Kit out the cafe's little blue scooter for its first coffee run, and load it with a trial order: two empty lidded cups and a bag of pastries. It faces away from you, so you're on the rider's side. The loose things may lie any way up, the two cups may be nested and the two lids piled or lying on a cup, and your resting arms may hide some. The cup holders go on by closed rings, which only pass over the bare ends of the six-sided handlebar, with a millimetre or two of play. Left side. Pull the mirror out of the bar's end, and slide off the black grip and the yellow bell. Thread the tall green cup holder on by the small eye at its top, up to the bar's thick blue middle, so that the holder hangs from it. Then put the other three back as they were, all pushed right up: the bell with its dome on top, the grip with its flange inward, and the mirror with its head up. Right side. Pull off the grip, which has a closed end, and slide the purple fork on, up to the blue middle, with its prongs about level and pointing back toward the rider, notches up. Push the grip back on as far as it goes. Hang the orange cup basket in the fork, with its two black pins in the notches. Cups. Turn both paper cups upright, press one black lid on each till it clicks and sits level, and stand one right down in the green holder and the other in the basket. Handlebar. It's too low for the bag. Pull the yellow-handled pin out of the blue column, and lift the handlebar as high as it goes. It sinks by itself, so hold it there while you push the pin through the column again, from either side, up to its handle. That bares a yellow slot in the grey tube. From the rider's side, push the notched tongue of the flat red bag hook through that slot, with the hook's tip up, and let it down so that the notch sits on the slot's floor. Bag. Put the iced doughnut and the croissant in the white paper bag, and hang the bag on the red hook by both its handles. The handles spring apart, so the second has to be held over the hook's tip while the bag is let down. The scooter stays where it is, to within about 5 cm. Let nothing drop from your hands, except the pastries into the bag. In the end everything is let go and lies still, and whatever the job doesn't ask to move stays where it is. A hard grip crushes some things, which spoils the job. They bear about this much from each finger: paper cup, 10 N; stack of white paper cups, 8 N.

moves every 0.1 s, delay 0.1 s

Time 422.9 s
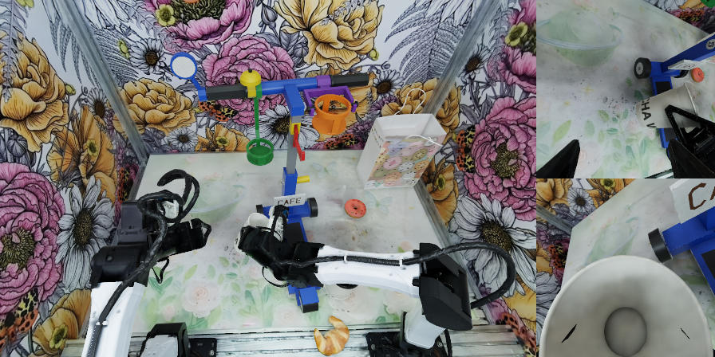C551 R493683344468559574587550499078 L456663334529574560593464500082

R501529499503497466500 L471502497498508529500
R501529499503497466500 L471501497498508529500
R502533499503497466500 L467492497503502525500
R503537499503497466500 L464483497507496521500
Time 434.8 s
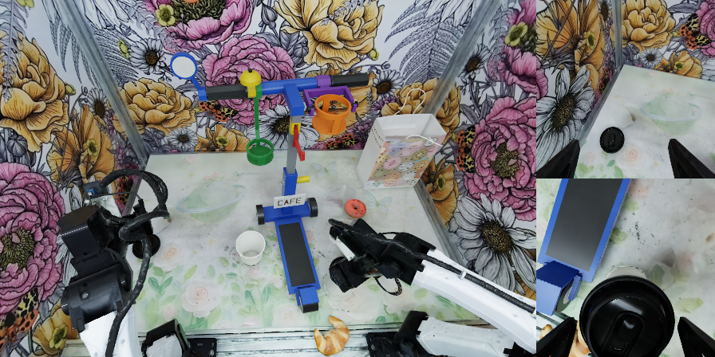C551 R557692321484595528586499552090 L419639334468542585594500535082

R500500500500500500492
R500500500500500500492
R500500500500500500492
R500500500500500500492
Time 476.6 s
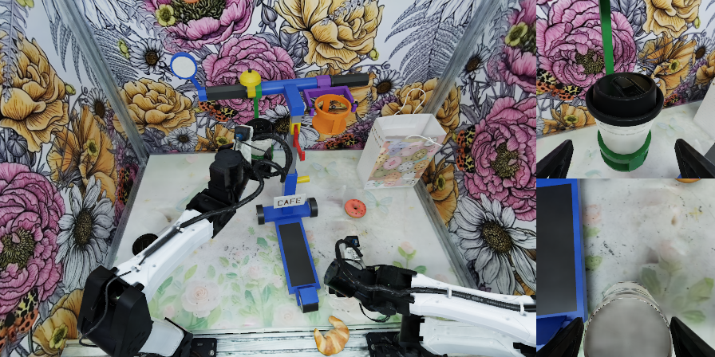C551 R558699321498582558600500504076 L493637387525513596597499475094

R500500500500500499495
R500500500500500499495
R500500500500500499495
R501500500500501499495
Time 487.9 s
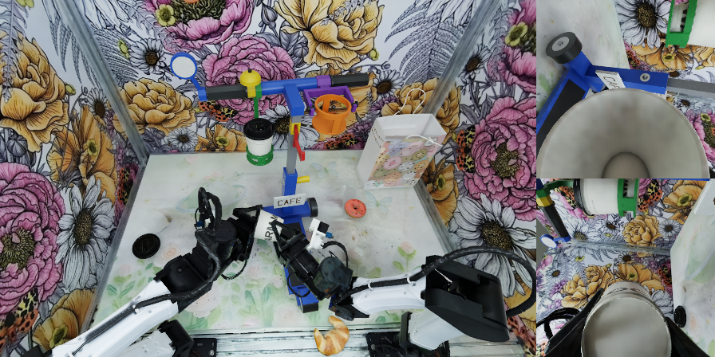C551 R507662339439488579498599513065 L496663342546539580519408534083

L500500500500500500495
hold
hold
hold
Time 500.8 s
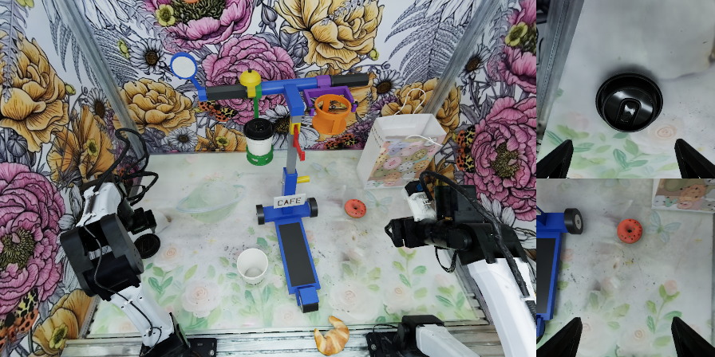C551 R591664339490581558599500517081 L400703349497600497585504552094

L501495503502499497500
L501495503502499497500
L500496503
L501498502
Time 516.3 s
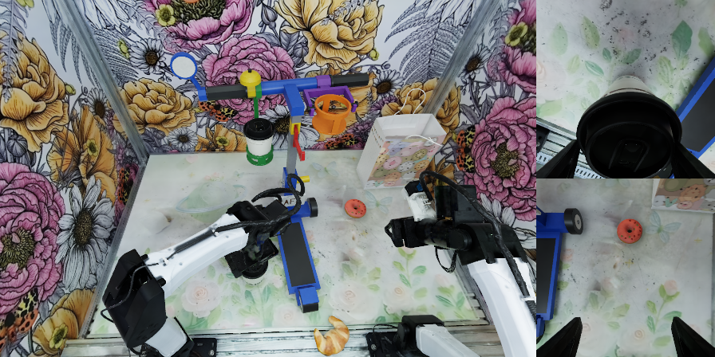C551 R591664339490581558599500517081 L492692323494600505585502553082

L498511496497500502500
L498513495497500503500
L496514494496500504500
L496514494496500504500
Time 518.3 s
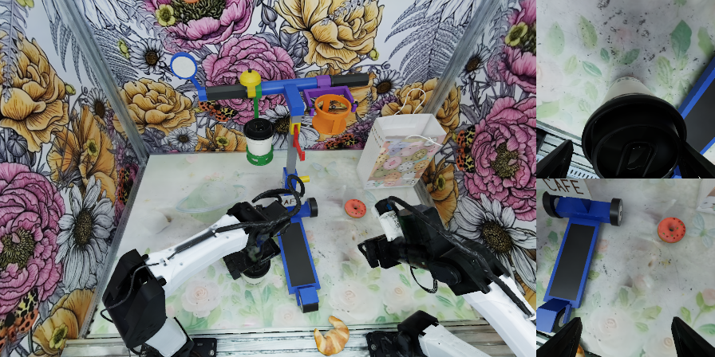C551 R569670329475578557593504535081 L493693323495600505585501553094

R472508495507501507500 L500476497
R464511491508497507500 L501464497
R472507494507499507500 L501466497
R472504497509501508505 L490473497502504502500
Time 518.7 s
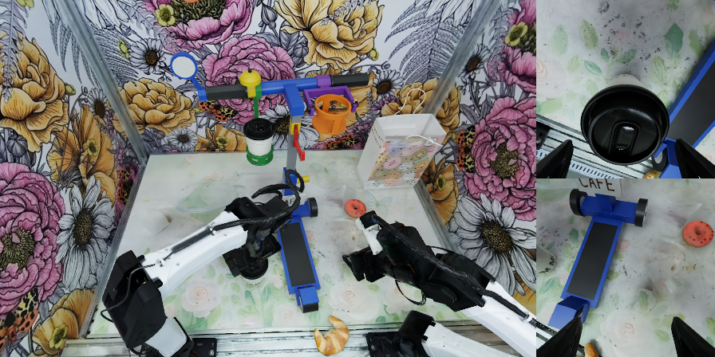C551 R559674324467574559590506543081 L494685325497600507585499553094

R468502497510500509505 L477481498504507504500
R460504494512498510500 L470479500507511504500
R470502498510500509500 L474482502507509503500
R469499500511501510500 L472486503508510503500
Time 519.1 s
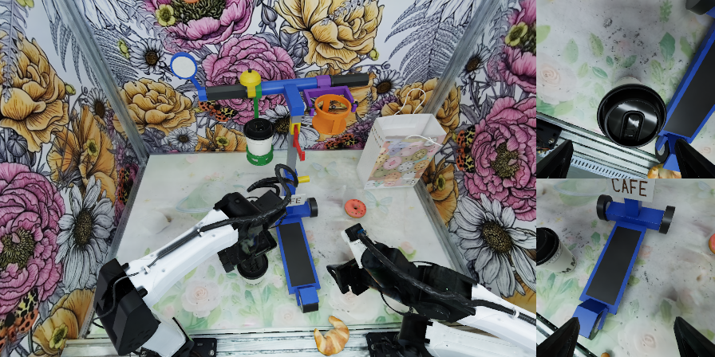C551 R548676320458566561586509550086 L488679324496599513588497547094

R465497499512501512500 L472490504508512504500
R458500495513498512500 L468489506510513504500
R467500498510500510500 L477488507509512503500
R467497500511502511500 L478487509510512503500
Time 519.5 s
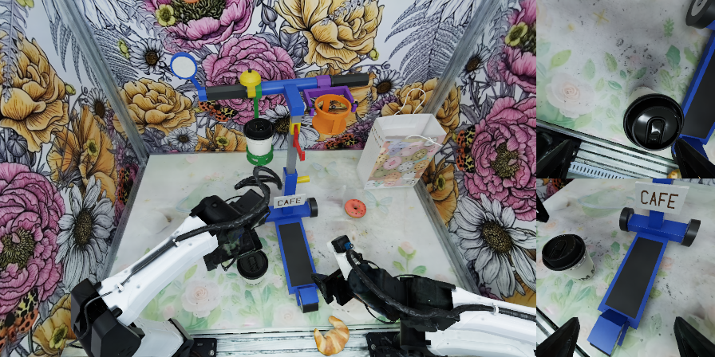C551 R537679317450558564583510555086 L478677325495598520592497538094

R462495500512502512500 L477489510510513503500
R456497496514500512500 L472489510511514503500
R466496498511501511500 L478489509510512502500
R467495500512502511506 L480487510511513502500
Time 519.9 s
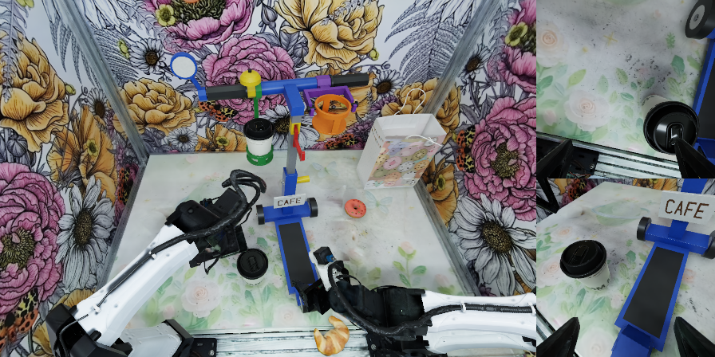C551 R525681314445549568580509559086 L469674326495596528596497529094

R464495501514503512506 L479487511511514503500
R458502499516502510500 L475487512512515503500
R468501499513502508500 L481488511510513502500
R471500502514504509500 L483487511511515502500
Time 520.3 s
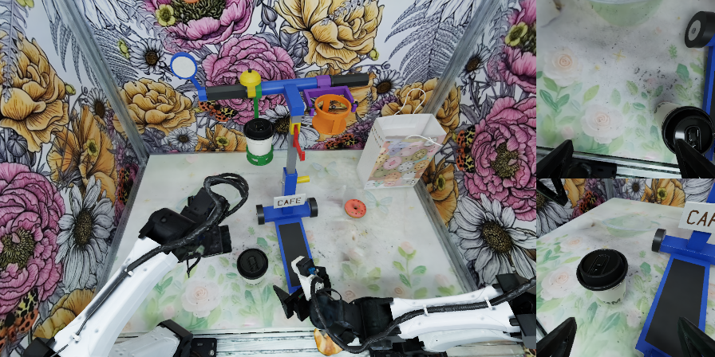C551 R514685313443539572580506560091 L460671328495593537598498519094

R470502504515505511500 L483487512511516502500
R468512504515506509500 L481487512512517501500
R476510503513505507500 L487487511510515500500
R483503504511505509500 L492487511510515500500
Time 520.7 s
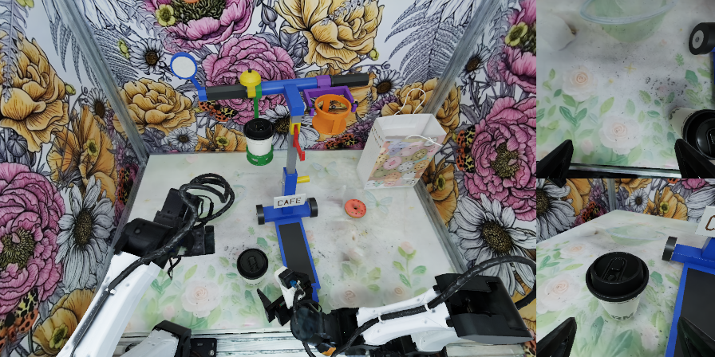C551 R504693314444528578581501558091 L451669329496589545600500510094

R488498505510505510500 L496489512509515500500
R490503505509505508500 L495489511509513499500
R492504504508504506500 L497489510509512499500
R493501503507503505500 L499489510508511499500
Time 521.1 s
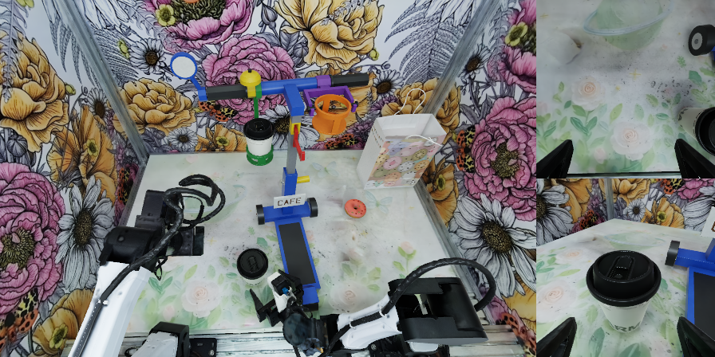C551 R501696315445520582583500556091 L447667330498587549600501501094

R494498502505503505500 L501490510507510499500
R495498502505503505500 L502490510507509498500
R495500502504503504500 L502490510507507498500
R495502501504503503500 L501490509507507498500
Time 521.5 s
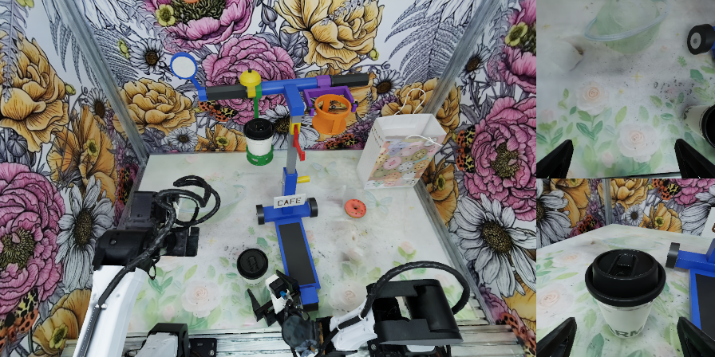C551 R499698316446515583584500554091 L445667331501586551600502496094

R495503501504503502500 L501489509508506498500
R496501501503502502500 L502490509507506498500
R498499500502501502500 L505491509507505498500
R499497499 L506492508506504498500
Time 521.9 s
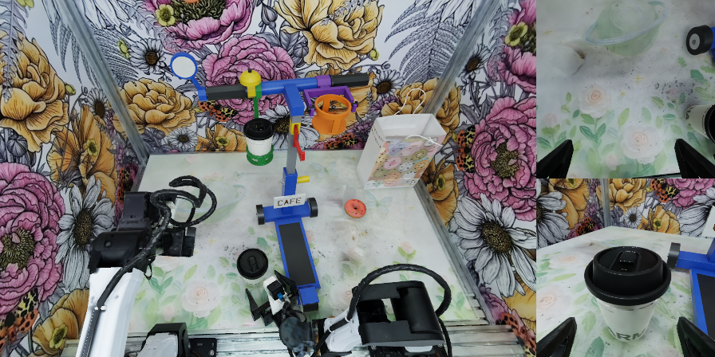C551 R498699317447512584585500553091 L444666331502585552600502492094

R499498499 L506492508506503498500
L505492508505503497500
L505492508505502497500
L504493507504502498500
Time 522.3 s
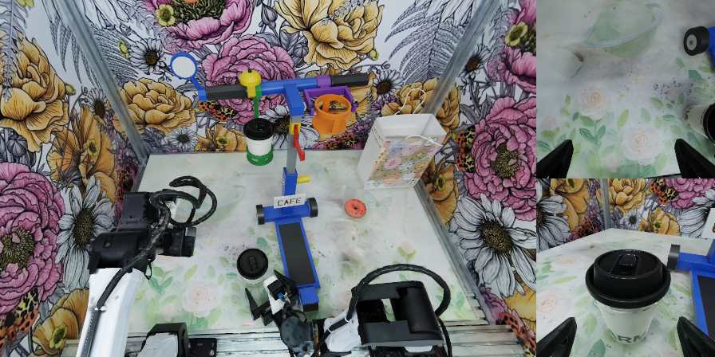C551 R498698317448511584585501553091 L444665332504584554600501491094

L503494505504501499500
L502496503
L501497502
hold
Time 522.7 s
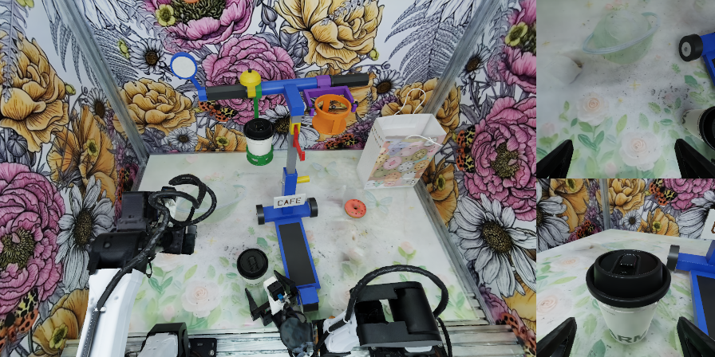C551 R498698316448511585585501552091 L445664333505582557599501490094

hold
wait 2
R495502510
R491503518499500499500
R488504522
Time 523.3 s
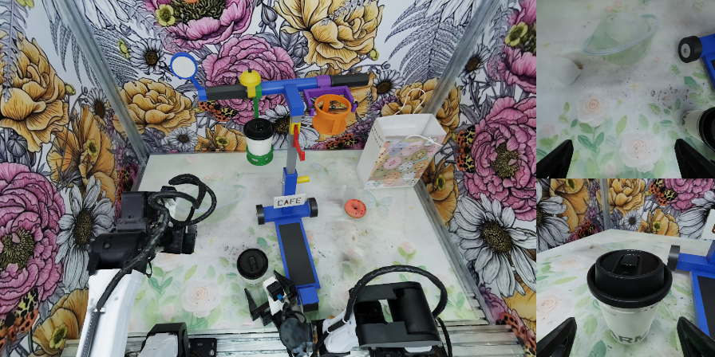C551 R496699318448511585585501552091 L445664334505582557599501490094

R490504520
R491506515499498497500
R492507511499497497500
R493506511499498497500
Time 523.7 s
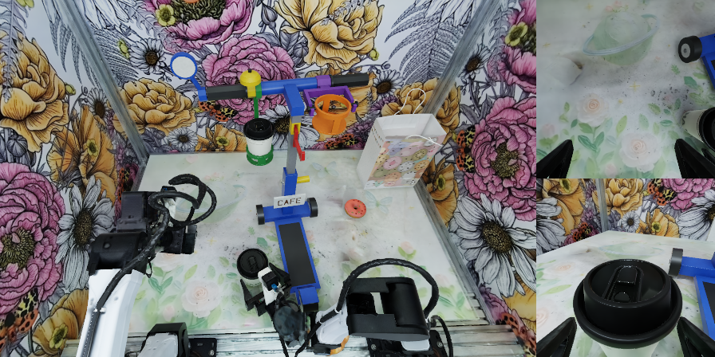C551 R494698323449510585586502551091 L445664334505582557599501490094

R494506511499498497500
R494506510499498497500
R494506509499498497500
R494507509499498497500
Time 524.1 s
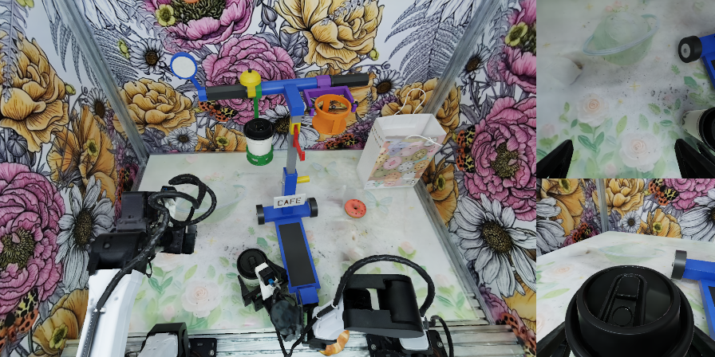C551 R492699326449510585586503551091 L445664334505582557599501490094

R496507508500498497500
R498507506500499497500
R499505504499499497500
R499502502
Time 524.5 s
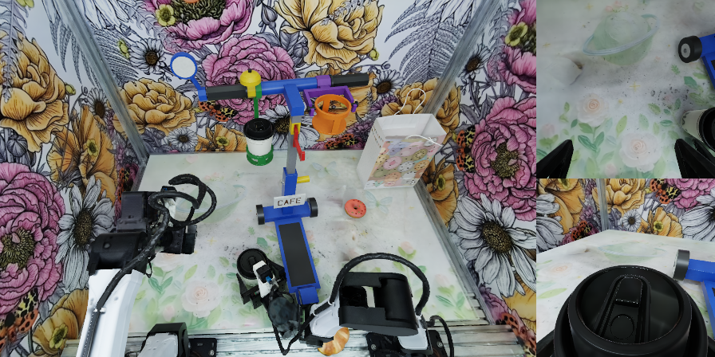C551 R491700327449511585586501552091 L445664334505582557599501490094

R499501502
R499501502
R499501502
R500500502
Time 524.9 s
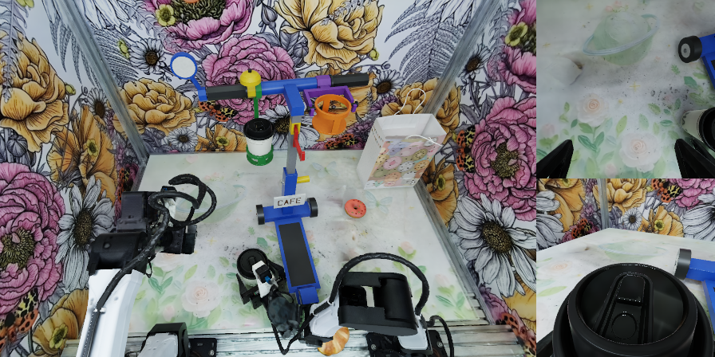C551 R491701328448512585585500552091 L445664334505582557599501490094

R500498501
R500498500
R500497500
R500496500
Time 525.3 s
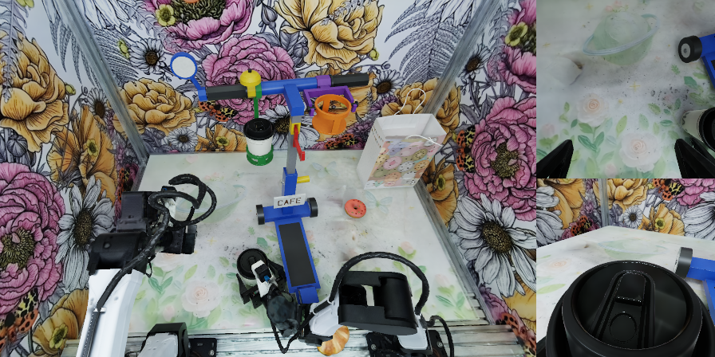C551 R491702328448513584585499553091 L445664334505582557599501490094

R500496500
R500496500
R500497500
R500498500
hold
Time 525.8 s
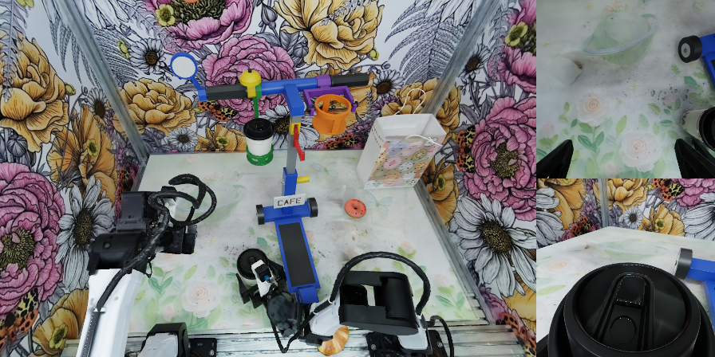C551 R491701328448513584585499553091 L445664333505582557599501490094

hold
R500499500500500501495
R500499500501500501495
R500499500501500501495
R500499500501500501495
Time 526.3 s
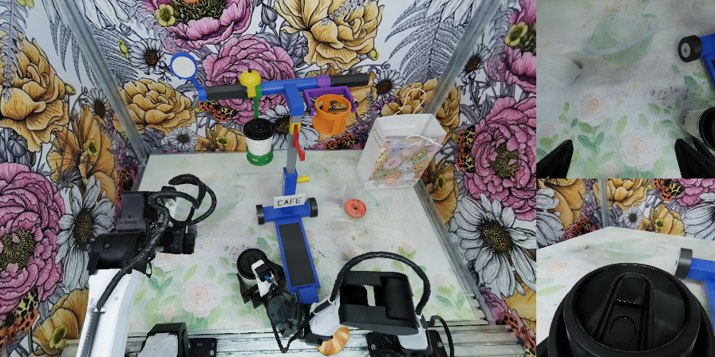C551 R491701328448513584585500553086 L445664333505582557599501490094

R500500500500500500495
R501501500500500500495
R501501500500500499495
hold
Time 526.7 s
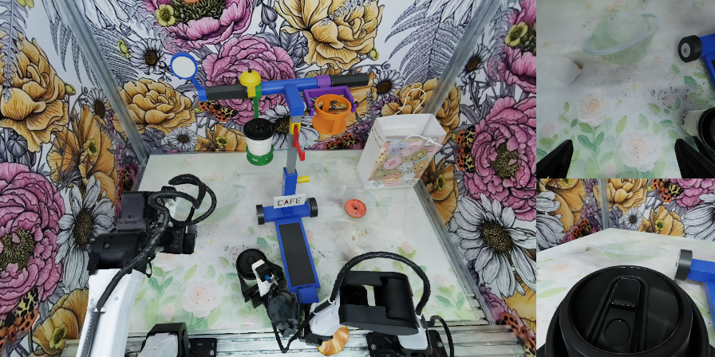C551 R491700328448512584585501553080 L445664333505582557599501490094

hold
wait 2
R500501500500500499495
R500501500500500499509
hold
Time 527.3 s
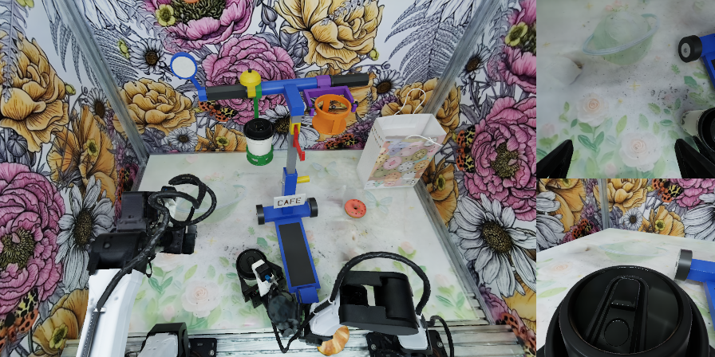C551 R491700328448512584585501553079 L445664333505582557599501490094

hold
hold
R501493500
R501486500
R501475500
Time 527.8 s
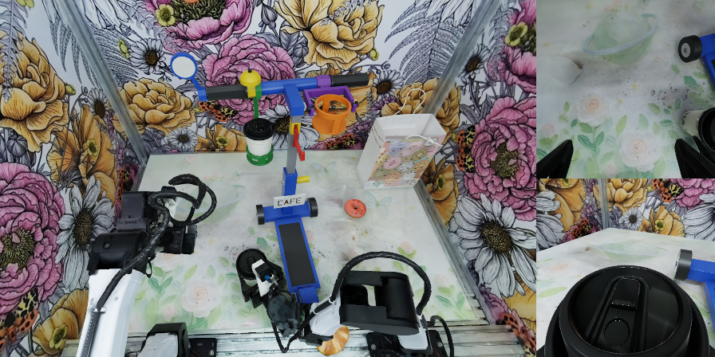C551 R491699328448512584585500552080 L445664333505582557599501490094

R500469500
R500479500
R499491500
R498502501
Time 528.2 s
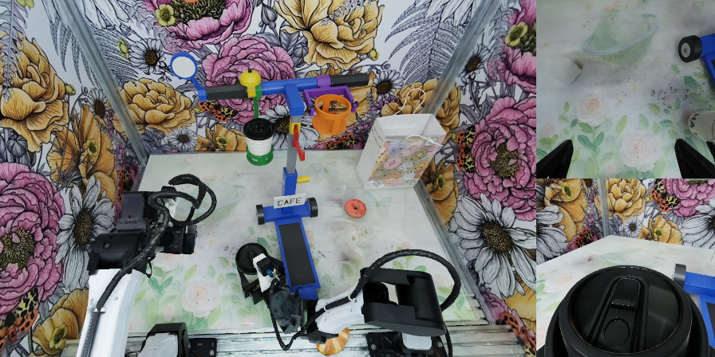C551 R491690328448511584585502552080 L445664333505582557599501490094

R498503501
R498501501
R497500501
R497499500
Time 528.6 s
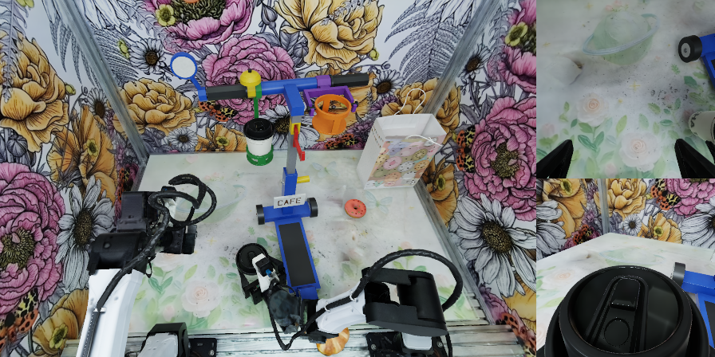C551 R491691328448513584585500552080 L445664333505582557599501490094

R498499500
hold
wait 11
R512482504502502501500
R525463508503505501500
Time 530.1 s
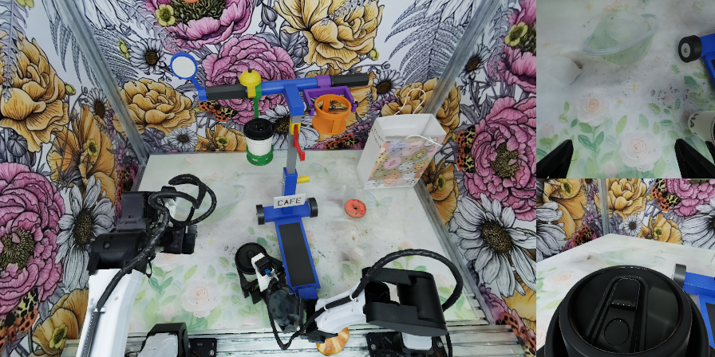C551 R491691328448512585585500552080 L445664333505582557599501490094

R538445512504507502500
R545434514505509503500
R547439514505510501500
R546450513505510497500
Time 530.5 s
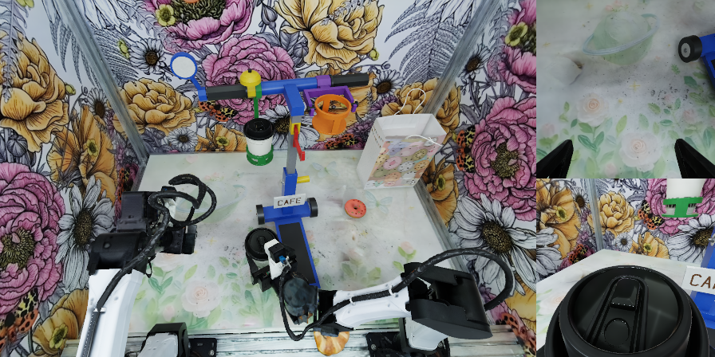C551 R501668332453504588588505547080 L445664333505582557599501490094

R546456513504510495500
R546456513504510494500
R545453513503510495500
R544449512504509496500
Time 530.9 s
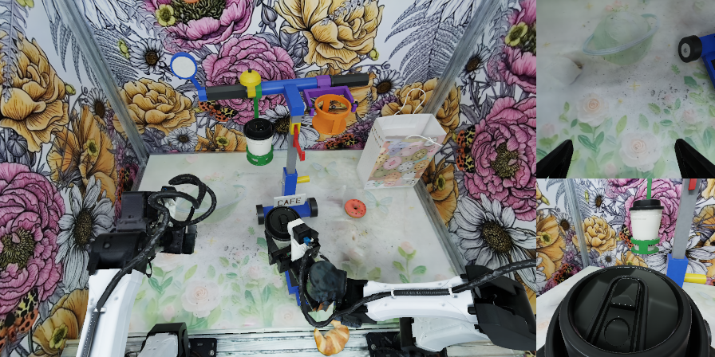C551 R515652337462499592592502538080 L445664333505582557599501490094

R542444512504509497500
R542443512504509498500
R541444512504509498500
R541445512504509497500
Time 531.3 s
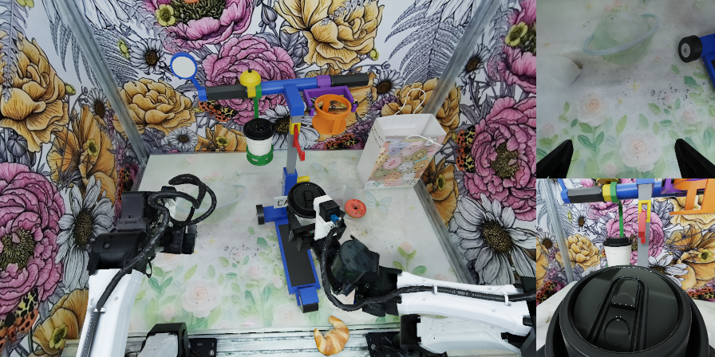C551 R528632342471494595596503529080 L445664333505582557599501490094

R540446511503508497500
R540445510503507497500
R540445509503507498500
R539445509504506498500
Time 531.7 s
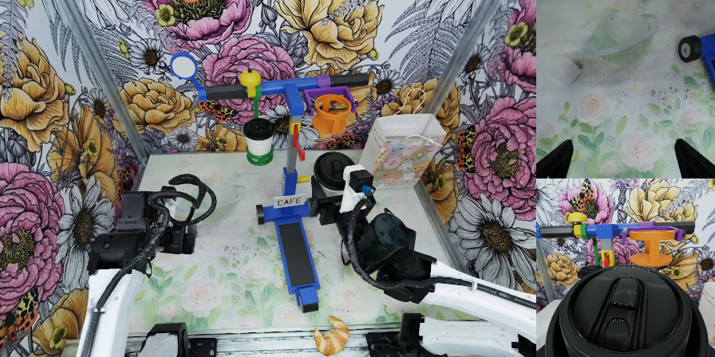C551 R541612347482489598598503518080 L445664333505582557599501490094

R524465505502503497500
R511485501501500497500
R500500498499498496500
R497504498499497497500
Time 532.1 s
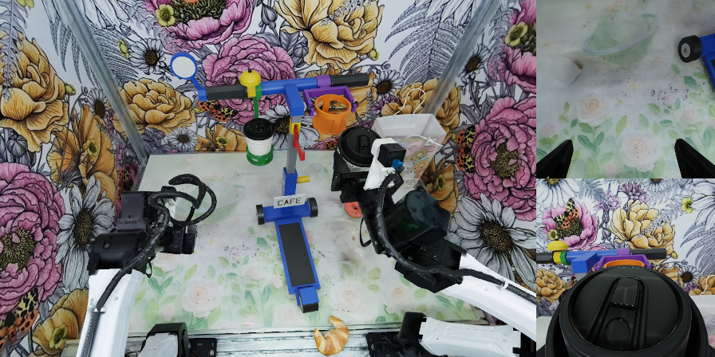C551 R548603350487486598599502513080 L445664333505582557599501490094

R498502497499498498500
R499500497
R500499497
R501498497
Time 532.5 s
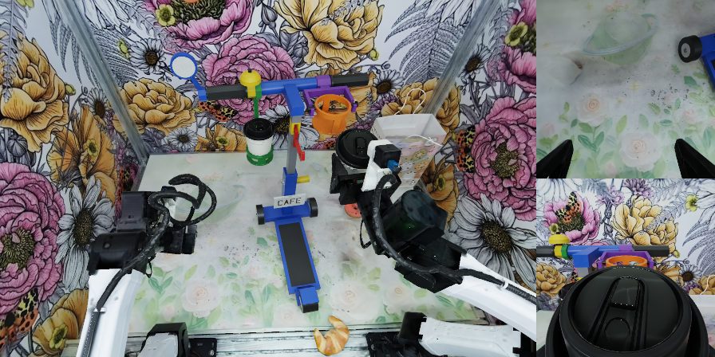C551 R547604350486488598599500514080 L445664333505582557599501490094

R501497498
R501498498
hold
hold
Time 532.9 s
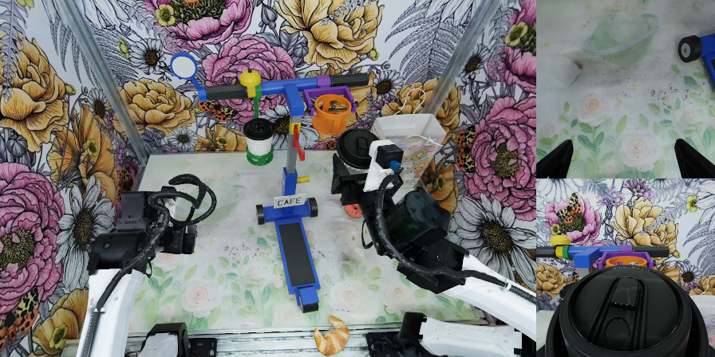C551 R548604349485488598599500515080 L445664333505582557599501490094

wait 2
R499482508
R498465516
R497450523
R497449525
R494460529
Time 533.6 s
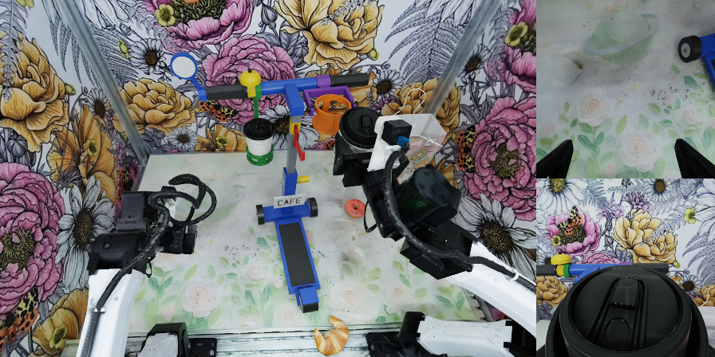C551 R548587354486484598599502514080 L445664333505582557599501490094

R491469534497498497500
R490484540496498497500
R488493544496498497500
R489503533496498497500
